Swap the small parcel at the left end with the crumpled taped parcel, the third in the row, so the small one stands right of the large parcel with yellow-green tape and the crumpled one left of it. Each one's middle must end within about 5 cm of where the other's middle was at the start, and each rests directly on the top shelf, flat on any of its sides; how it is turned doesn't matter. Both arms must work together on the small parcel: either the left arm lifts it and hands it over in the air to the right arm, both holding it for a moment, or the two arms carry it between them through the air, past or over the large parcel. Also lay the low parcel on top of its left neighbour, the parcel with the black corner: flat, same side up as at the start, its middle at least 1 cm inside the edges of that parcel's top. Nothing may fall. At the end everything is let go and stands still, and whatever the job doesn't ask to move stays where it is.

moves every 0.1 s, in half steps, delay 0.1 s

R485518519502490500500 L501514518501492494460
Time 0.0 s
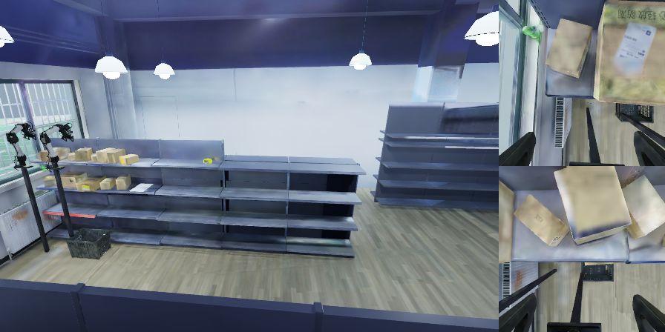C517 R000682999506589544599499489094 L000680999504586550600500492094

R467536536504480501500 L502526536502482489460
R454550552506472501500 L502538552501474484460
R463530546510476500500 L503528546504478487460
R462524555514476500500 L502526552506476485460
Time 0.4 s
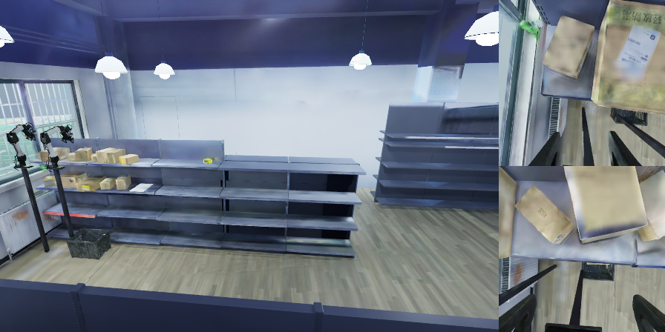C517 R000689999502591542600500496094 L000684999505587549600495499037

R457526562516472501500 L503526556508474485473
R446542567514466502500 L502532564507470483490
R458532555513474504500 L504528552506476485500
R459532559515472504500 L503526554506474485500
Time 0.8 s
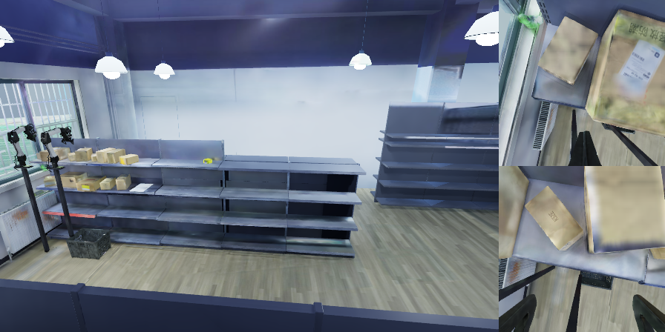C517 R000695999497589545600499509094 L000690999505586550599488511000

R455532564515470504500 L503526556508472485500
R444544570515464504500 L504534564507470483500
R454534556511472504500 L502530550506476487500
R454534556513472504500 L500528553506474487500
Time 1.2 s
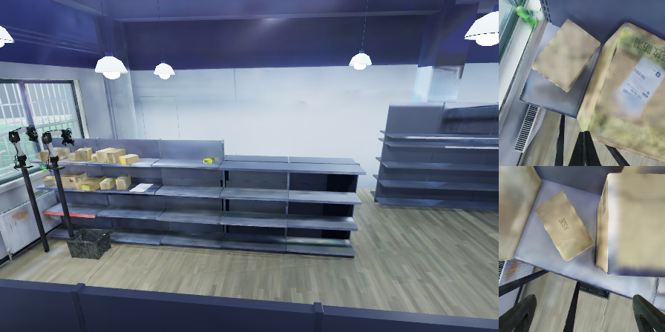C517 R000704999490588546597500523094 L000696999506586551595479524000

R451532560515470506500 L501526557508472487500
R442546568515464506500 L502534564508468485500
R454538554511470506500 L500532551504476487500
R454536554513470506500 L500530551506474487500
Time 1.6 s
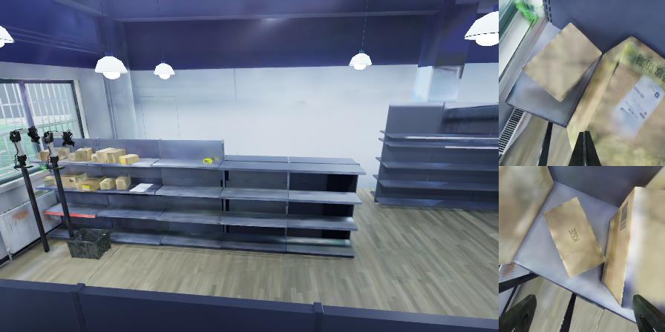C517 R000710999484587547594499533094 L000700999505585553591473533000

R453534558515468506500 L499530555508472485500
R444546566515464506500 L500536563507468483500
R451540550511470506500 L502532550504474487500
R453542550511470506500 L503534554504474487500
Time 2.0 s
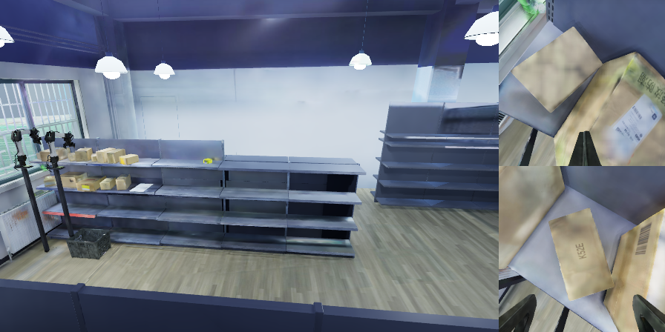C517 R000717999478585547589499545094 L000705999505584555583466544000

R454540554513468506500 L501534559506470485500
R451544559513466508500 L500538563506468485500
R451552560511464508500 L501546573507464481500
R453546562513464508500 L502548579507460479500
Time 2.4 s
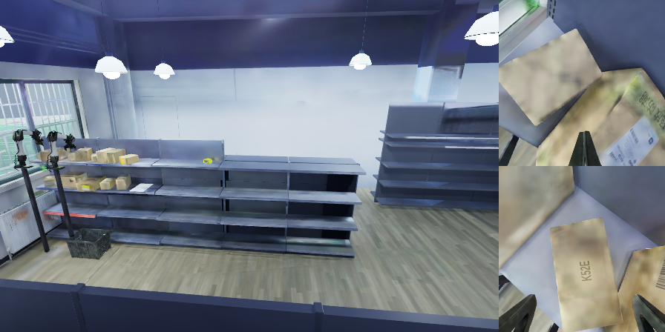C517 R000728999470585544582500557094 L000712999504583555573460555000

R460526555515470508500 L501534569509464482500
R466500544515478508500 L499534573509462482500
R478492528513486506500 L501526581513460482500
R481480521511488506500 L500518575512466484500
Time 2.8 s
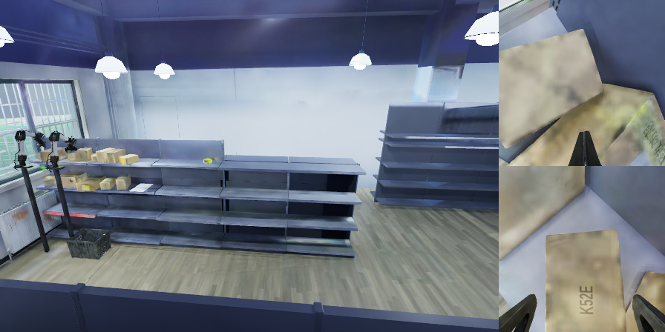C517 R000734999465584542577499564094 L000721999503584555558454567000

R483478521511490506500 L500520577512466484500
R482480517509492507500 L500516575514466484500
R484482517507494507500 L500514575514466486500
R486486514507494505500 L501508559511474490500
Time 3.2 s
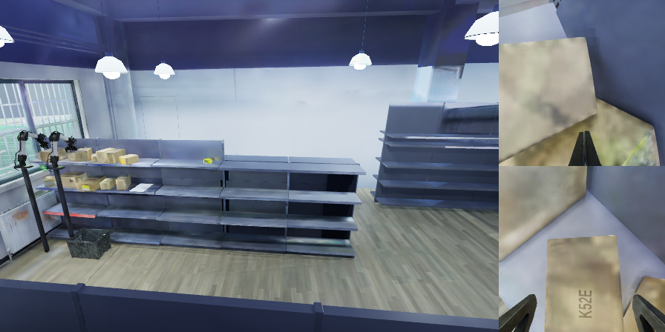C517 R000732999464582544575498566094 L000727999502583556545449574000

R489492510505496503500 L500504551511478490500
R492500503 L499500547511480492500
R496504499 L499502547509480493500
L499504545507482495500
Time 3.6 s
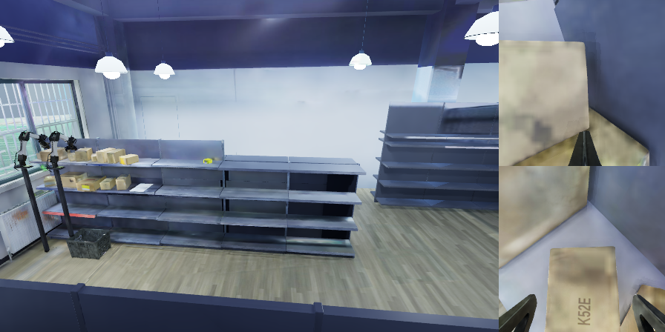C517 R000731999461580545574498567094 L000730999501582558534446577000

L500504540507486495500
L502502536508486497500
L501502534508488497500
L501502534508488497500
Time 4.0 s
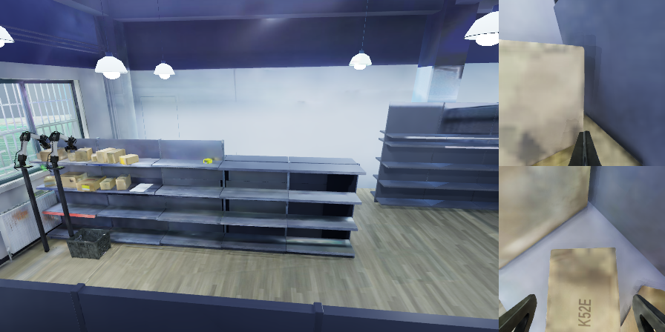C517 R000731999461580545574498567094 L000732999500581558527444578000

R502504498 L501502532506490499500
L500498528506492501500
L500494524506494501500
L499494520506496501500
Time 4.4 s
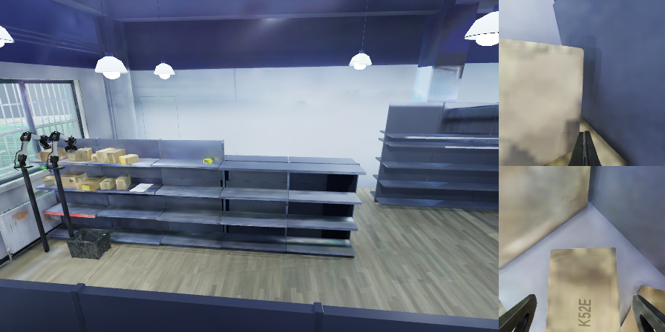C517 R000730999461580545574498567094 L000733999500581558523443579000

L499492520507496503500
L499494520505496503500
L499494518505496503500
L501496516
